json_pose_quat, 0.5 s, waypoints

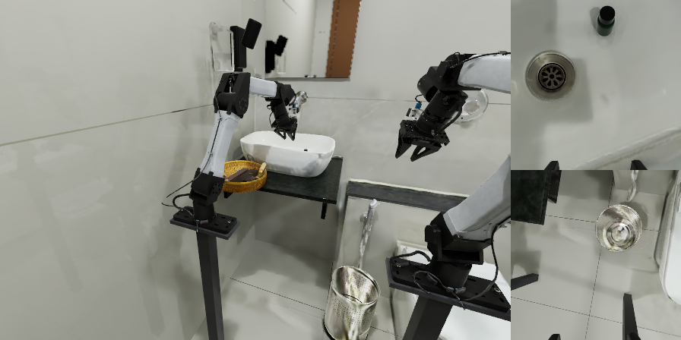R 228 -231 225, 37 22 -90, 17 -97 -17, 39. L 505 181 174, 49 -17 -85, -30 -95 2, 43. Camera -502 -73 429, 86 36 -38, 39 -92 0
{"right": {"position": [0.228, -0.231, 0.225], "rotation": [0.100, -0.973, -0.068, -0.197], "gripper": 0.039}, "left": {"position": [0.505, 0.181, 0.174], "rotation": [0.052, 0.952, -0.142, 0.265], "gripper": 0.043}}

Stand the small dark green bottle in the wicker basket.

{"right": {"position": [0.228, -0.230, 0.225], "rotation": [0.101, -0.973, -0.068, -0.197], "gripper": 0.040}, "left": {"position": [0.557, 0.137, 0.175], "rotation": [0.053, 0.936, -0.155, 0.310], "gripper": 0.045}}
